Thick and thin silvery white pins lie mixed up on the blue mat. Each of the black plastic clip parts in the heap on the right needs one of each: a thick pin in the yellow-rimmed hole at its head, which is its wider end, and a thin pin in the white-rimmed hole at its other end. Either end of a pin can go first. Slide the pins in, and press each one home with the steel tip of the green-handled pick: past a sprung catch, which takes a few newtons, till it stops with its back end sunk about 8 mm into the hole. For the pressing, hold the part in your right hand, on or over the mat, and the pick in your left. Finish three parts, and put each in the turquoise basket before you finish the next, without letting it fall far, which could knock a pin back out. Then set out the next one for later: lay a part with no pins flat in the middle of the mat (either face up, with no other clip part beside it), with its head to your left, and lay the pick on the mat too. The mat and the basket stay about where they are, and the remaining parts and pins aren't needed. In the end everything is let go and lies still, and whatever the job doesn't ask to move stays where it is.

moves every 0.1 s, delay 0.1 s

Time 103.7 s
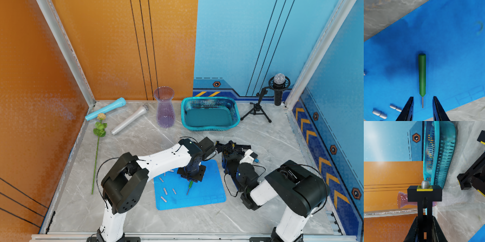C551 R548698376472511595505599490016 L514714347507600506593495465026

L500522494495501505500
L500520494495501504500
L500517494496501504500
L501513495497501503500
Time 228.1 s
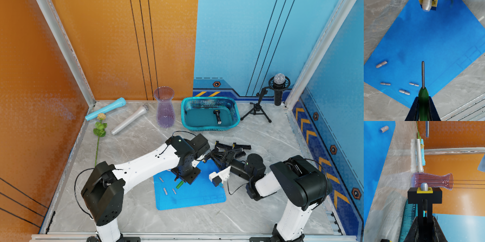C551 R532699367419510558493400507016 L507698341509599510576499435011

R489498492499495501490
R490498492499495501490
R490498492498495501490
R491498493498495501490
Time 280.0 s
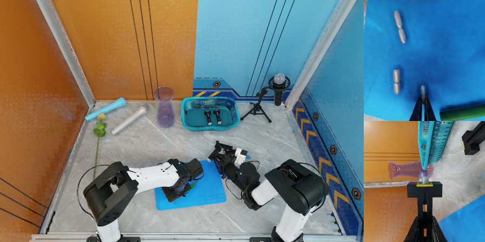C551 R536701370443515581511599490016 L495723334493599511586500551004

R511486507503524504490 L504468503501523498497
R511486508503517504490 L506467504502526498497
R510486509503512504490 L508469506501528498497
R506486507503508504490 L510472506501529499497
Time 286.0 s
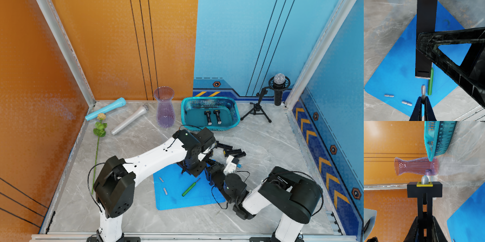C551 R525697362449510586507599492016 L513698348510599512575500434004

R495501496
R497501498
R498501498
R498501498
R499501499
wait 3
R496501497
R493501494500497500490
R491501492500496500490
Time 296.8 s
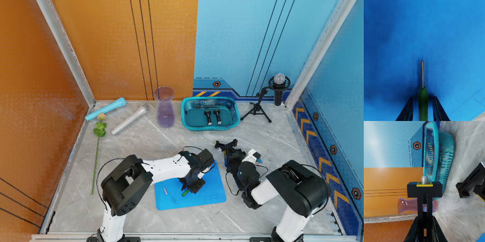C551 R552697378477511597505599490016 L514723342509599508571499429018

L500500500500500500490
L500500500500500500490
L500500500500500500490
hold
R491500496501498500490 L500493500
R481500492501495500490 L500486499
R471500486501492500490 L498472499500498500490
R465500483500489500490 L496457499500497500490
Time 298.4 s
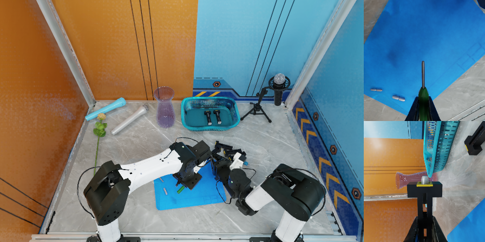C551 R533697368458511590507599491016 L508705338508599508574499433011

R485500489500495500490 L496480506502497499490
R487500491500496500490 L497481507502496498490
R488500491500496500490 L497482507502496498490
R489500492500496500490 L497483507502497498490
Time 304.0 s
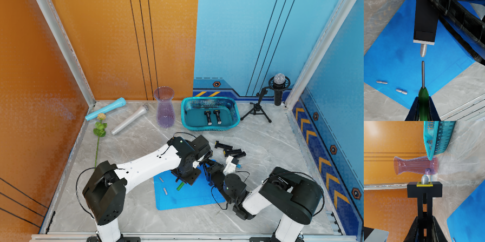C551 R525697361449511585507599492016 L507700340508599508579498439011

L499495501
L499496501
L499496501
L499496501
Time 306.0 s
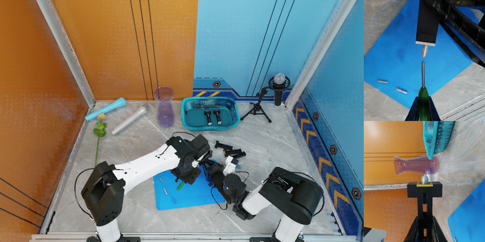C551 R524697361449511585506599491016 L507699340509599509580498440011

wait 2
R500501499501499499490 L500500501501501500490
R499501499501499498490 L500500501501502500490
R497501497
R495502496501498497490
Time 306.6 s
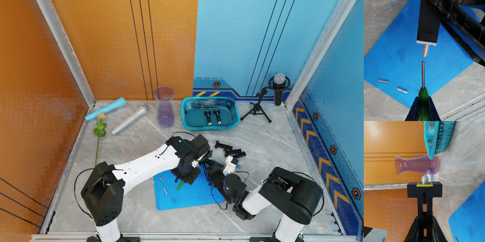C551 R524697361449510585505600492016 L507699340509599509580498440011

R494502494501497498490
R493502493501497498490
R492502492501497498490
R492503492500497498490
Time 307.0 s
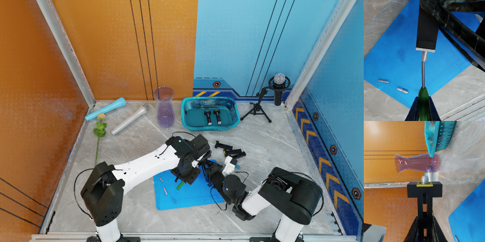C551 R523697360447510584506600492016 L507698340509599509580499440011

R491503492500496498490 L503500503501501499490
R491503492500495498490 L506499505502501498490
R490503490500494498490 L508498507503501497490
R488503489500493498490 L511497509504500496490
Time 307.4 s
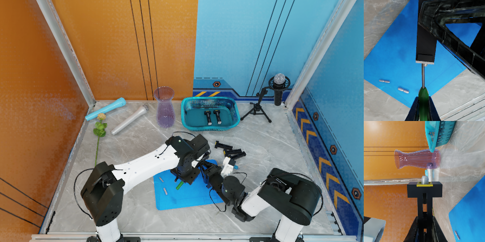C551 R521696358445509583506600493016 L507698341508599509579499439011

R486504487500492498490 L513496511505500494490
R484504485500490498490 L515495513506500493490
R481503483500489498490 L518494515507500492490
R479503481500488498490 L520493518508500491490
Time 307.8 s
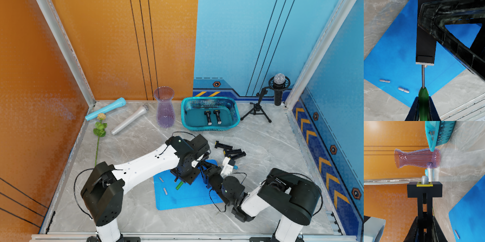C551 R521697358445509583506600493016 L506699340508599509579499439011

R478503479500487498490 L522491520509500490490
R477503478499486498490 L525490522510499489490
R476503478499485498490 L527490524511499488490
R475503477499484499490 L529488527512499487490
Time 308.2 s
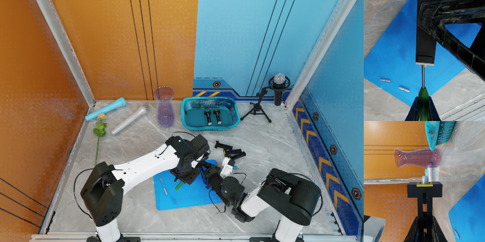C551 R520697358445509583506600493016 L506698340508599509579499438011

R473503475499483499490 L531487529513499486490
R472503474499482499490 L533486530514499485490
R472503474499482499490 L533486530514499485490
R473503475499482499490 L533486530514499485490
R473503474499482499490 L533486530514499485490
R472503474499482499490 L533486530514499485490
R472503474499482499490 L533486530514499485490
R473503475499482499490 L533486530514499485490
R473503475499482499490 L533486530514499485490
R472503474499482499490 L533486530514499485490
R478503479499486499490 L525490523510499489490
R484503485499489498490 L517494515507499492490
R492503492500494498490 L511497508503499496490
R499503498500498498490 L505500502501499498490
R501503500500499498490 L503501500500499499490
R506503504500501498490 L503501500
R509503507500502498490 L503501501
R511503509500503498490 L503501501
R512503509500504498490 L503501500
R510503508500503498490 L503501500
R510503507499503498490 L502501500
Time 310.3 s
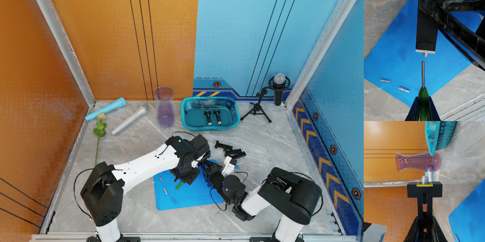C551 R523697360447509584506600493016 L506698340508599509579499438011

R510503507500503498490 L502501500
R509503506499503498490 L502501500
R506503504 L502501500
R505503503 L502501500
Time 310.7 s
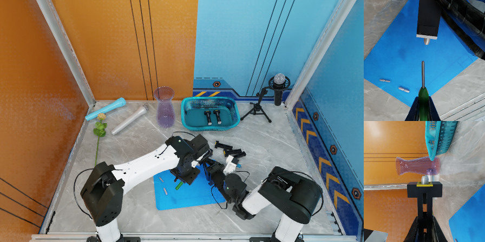C551 R525697362449509586506600493016 L506698340508599509579499438011

R504504502 L501502499500502500490
R503503502 L499502498500504500490
R503503502 L499502498500504500490
R503503502 L499502497499503500490
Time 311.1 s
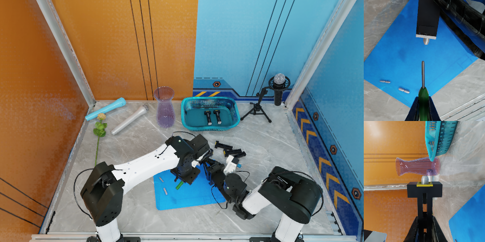C551 R525697362450509586506600493016 L507698341508599509578499438011

R503503501 L499502497
R503503501 L498503497
R503503502 L498503497
R503503501 L498503497
R503503501 L498503497
R503503501 L498503497
R503503501 L499502497
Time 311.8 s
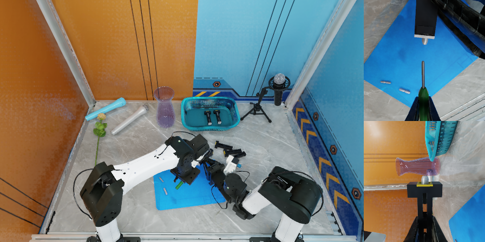C551 R525697362450509586506600493016 L507698341509599510577499436011

R503503501 L499501498
R503503501
R502501501
hold
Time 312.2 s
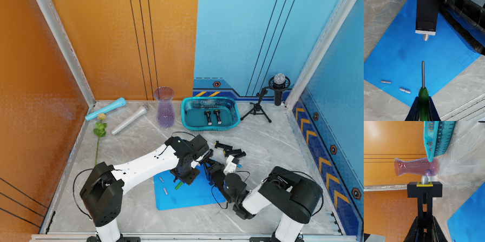C551 R525697362450511586507599492016 L506699340508599509577500436011

hold
hold
hold
R501498500
R501498500
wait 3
R498499498501499500490 L500500500501502501490
R496499496501498499490 L500500500501504501490
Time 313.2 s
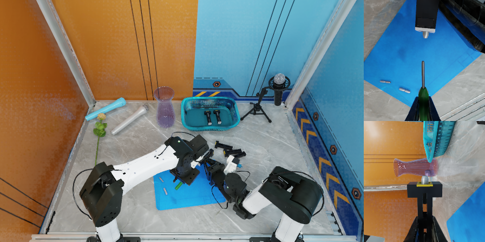C551 R526698362450511586507599492016 L506699340508599509577499436011

R494500494501497499490 L500500500501504501490
R492500493501497499490 L500500500501503501490
R491500492501496499490
R489500491501496499490
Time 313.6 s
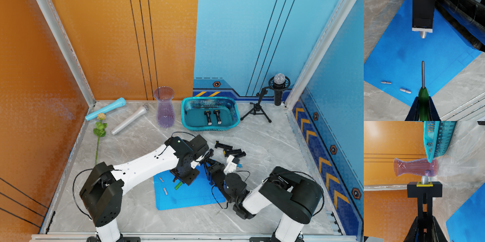C551 R525697362450511586508599492016 L506699340508599509575500434011

R491500492501496499490
R493500493
R495500495
R495500495
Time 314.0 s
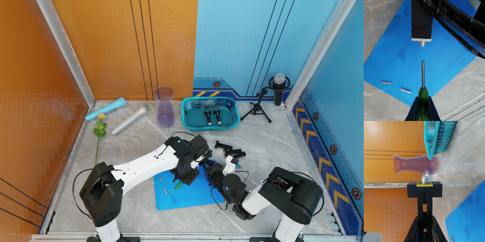C551 R524697361449511585510599493016 L506699340508599509574500433011

R495500495
R495500495
R495500495
R496500496
R498500498
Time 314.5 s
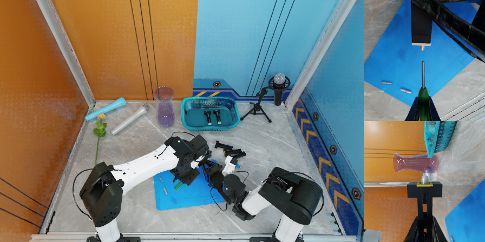C551 R523697360448511585510599493016 L506699340508599509574500433011

hold
hold
hold
hold
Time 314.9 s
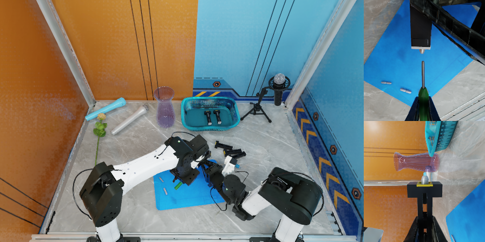C551 R523697360447510584509599494016 L506699340508599509574500433011

R498501497499499500490
R495502495499498501490 L500500501500499500490
R493502493
R492502492499497501490
R492502492499497500490 L503499503501499499490
R492503492499496500490 L507498506503499497490
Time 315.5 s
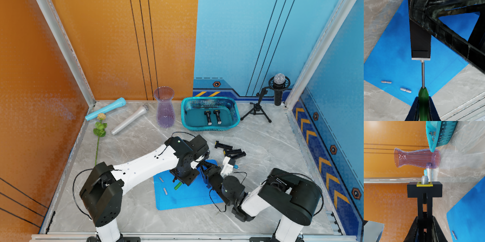C551 R521697358445510583509599495016 L506699340508599509574500433011

R491503491498495500490 L509497509504499496490
R490504490498494500490 L512496512505499495490
R487504488498493500490 L514495514506499494490
R484504485498491500490 L516494516507499493490
R482504483498490500490 L519493518508499492490
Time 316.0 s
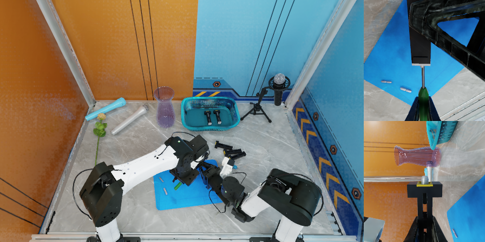C551 R520697357444509582509599495016 L505699340508599508574500433011

R480503481498488500490 L521491521509499490490
R479503480498487501490 L524490524511499489490
R478503480498486501490 L527489526512499488490
R477503479498486501490 L528488527512499487490
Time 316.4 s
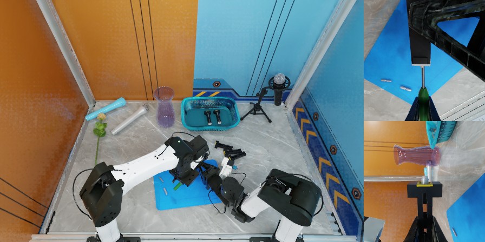C551 R520697357444510582509599495016 L505699339507599508574500433011

R476503477498485501490 L530487529513499486490
R474503476498484501490 L532485531514499485490
R473503475498483501490 L534484533515499484490
R473503475498483501490 L534484533515498485490
R473503475498483501490 L534485533515498485490
R473503475498483501490 L534484533515499485490
R473503475498483501490 L534484533515499485490
R473503475498483501490 L534485533515499485490
R473503475498483501490 L534484533515499485490
R473503475498483501490 L534484533515499485490
R473503475498483501490 L534484533515499485490
R479503480498486501490 L526488525511499488490
R485503486498490501490 L519492517508499492490
R494503494499495501490 L511496510504499495490
R502502501499500500490 L505499504502499498490
R503502502499501500490 L504500503501499498490
R508503507499503501490 L504500503
R513503511498504501490 L504499503
R515503513498505501490 L504499503
R516504514498506501490 L503500502
R514504511498505501490 L502500501
R512504509498505501490
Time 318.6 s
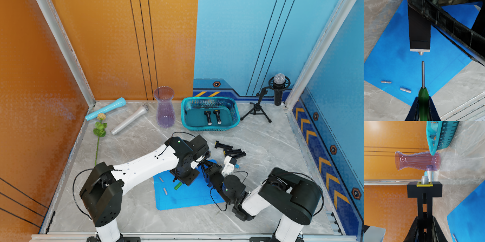C551 R523696360447509584509599494016 L506699340508599509574500433011

R511504509498505501490
R509504507498504501490
R508504506498503501490
R506504505498503501490 L503500502
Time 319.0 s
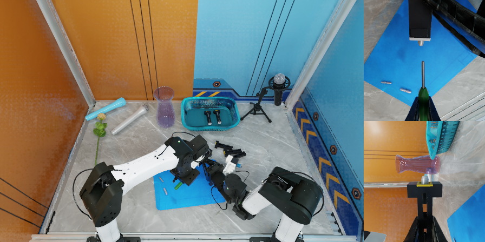C551 R524696361448509585508599494016 L506699340508599509574500433011

R506504504498502501490 L505500504
R505504504498502501490 L506500505
R505504504498502501490 L506499505
R505504503 L505501504
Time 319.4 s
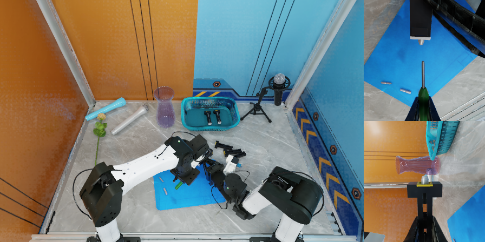C551 R525696362449509585508599494016 L507698340509599510575500433011

R505504503 L503503503
R505504503 L502504502
R505504503 L502504502
R505504503 L502504502
R505504503 L502504502
R504504503 L502504502
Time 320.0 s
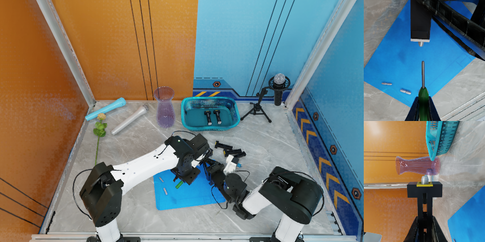C551 R525696362449509586508600494016 L507698341510599510575500433011

R503504501 L502503502
R501504500 L501501501
R501503500
R501503500
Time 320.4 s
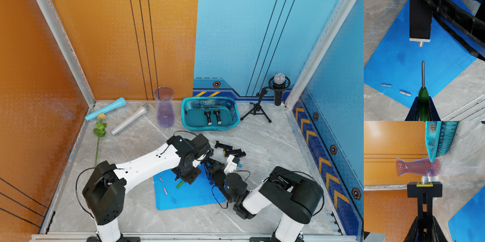C551 R526697362450509586507600493016 L508699341509599510575500433011

R501503500
R501503500
R501503500
R501503500
R501503500
R500503500
R500502500
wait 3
R498501499500500498490 L500501500499497500490
R496501497501499497490 L500501500499495500490
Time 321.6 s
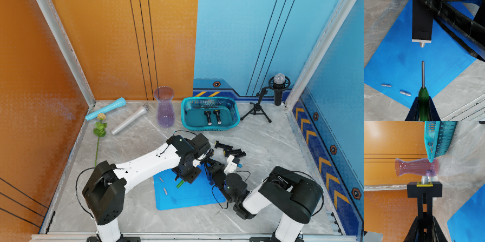C551 R526697362450510586507599492016 L508698342509599510575500434011

R494501496502498496490 L500500500499495500490
R493500495502497495490 L499500499500497500490
R494501495502497496490
R494500496502498497490
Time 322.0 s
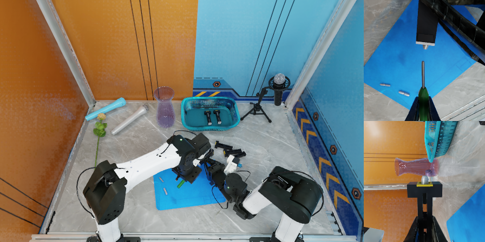C551 R526697362450510586508599493016 L508699342509599510578499437011

R495500496501498497490
R495500497
R496500497
R496500497
R496500497
R496500497
R496500497
R496500497
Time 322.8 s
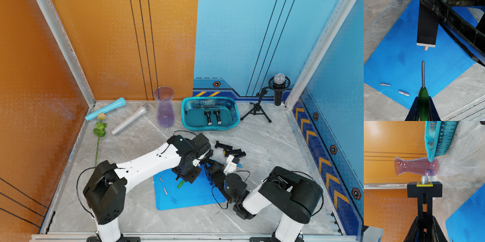C551 R525697362450510586510599494016 L508699342509599509578499437011

R496500497
R497499498
R498498499
R499498500
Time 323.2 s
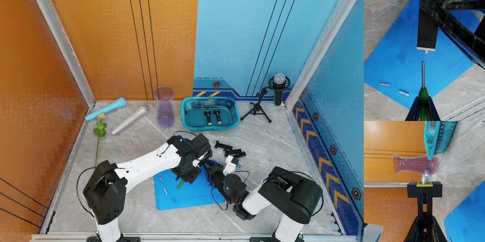C551 R525698361449511585511599494016 L508699342508599509578499437011

R499497501
R499497501
R499497501
R499497501
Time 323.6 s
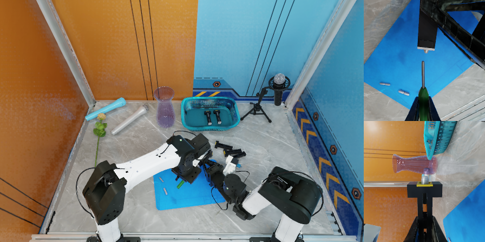C551 R525698361449512585512599494016 L508699342509599509578499437011

R499497500
R499497501
R499497501
R499497501
R499497500
R499497500
R499497501
R499497501
R499497500
R499497501
R500497501
R499497500
R499497500
R500497501
R499497500
R499497500
R499497500
R499497500
R499497500
R499497500
R500497501
R500497501
R500497501
R500497501
R500497501
R500497501
R500497501
R500497501
R500497501
R500497501
R500497501
R500498501
R500498501
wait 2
R500498501500501503490 L500500500500503500490
R500498501498501504490 L500500500500506501490
R500498501498501504490 L500500500500505501490
R500499501499500504490 L501500500500504500490
R500498501499500503490
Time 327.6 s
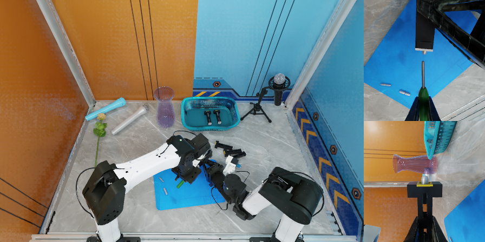C551 R524698361448511585511599493016 L508699342509599510576499435011

R499499501
R500499501
hold
hold
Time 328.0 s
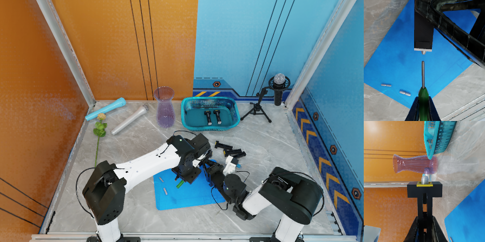C551 R524698361448511585510599493016 L508699342509599510575500434011

hold
hold
hold
hold
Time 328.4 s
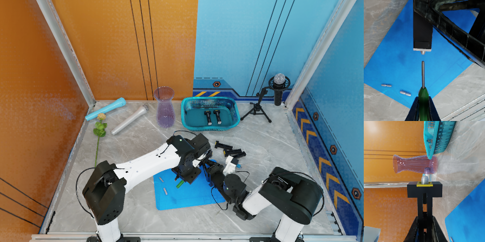C551 R524698361448511585509599493016 L508699342509599510575500434011

hold
hold
R497499498
R495499496501498499490 L500500501500499500490
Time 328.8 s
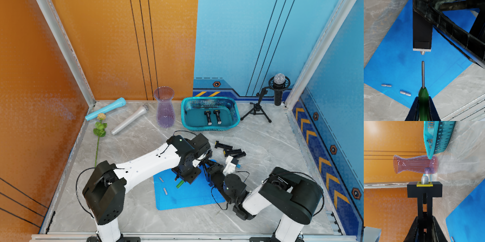C551 R524697361448511585508599492016 L508699342509599510575500434011

R494500495
R492500494501497499490
R491500492501496499490 L503499503501499499490
R490501492501495499490 L506498506503499498490
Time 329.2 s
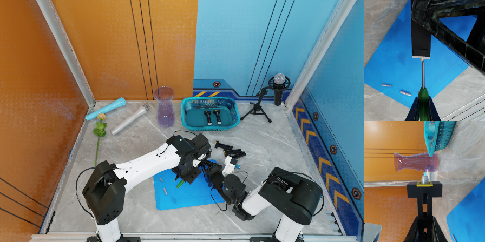C551 R523697360447510584508599493016 L507699341509599509575500434011

R489501490501494499490 L508497508504499497490
R487502488501493499490 L511496511505499495490
R484502486500492499490 L513495513506499494490
R484503486500491498490 L515494515506499493490
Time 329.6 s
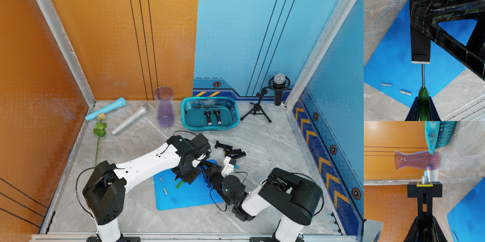C551 R522697359446510583508599493016 L507699341508599509575500434011

R482503485500490498490 L517493517507499492490
R480503482500488498490 L519491519508499491490
R478503481500487498490 L521490521510499490490
R477502480500487499490 L524489524511499489490
